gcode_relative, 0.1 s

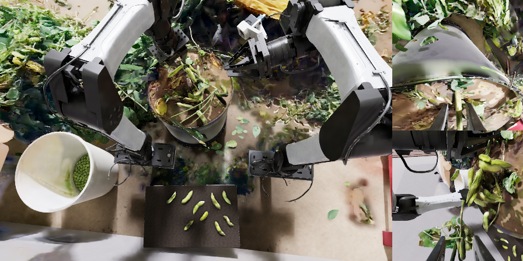R 199 -29 452, -26 92 -30, 2 -31 -95, 33. L 279 121 336, -2 -21 -98, 64 -75 15, 23. Camera -71 5 927, 22 7 -97, 9 -99 -6

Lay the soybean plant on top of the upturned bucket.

T1 G91 G1 X-0.2 Y0.2 Z0.8 A0.1 B0.1 C-0.1 S34.0
T2 G91 G1 X-0.4 Y1.5 Z7.9 A0.0 B0.0 C0.0 S24.0
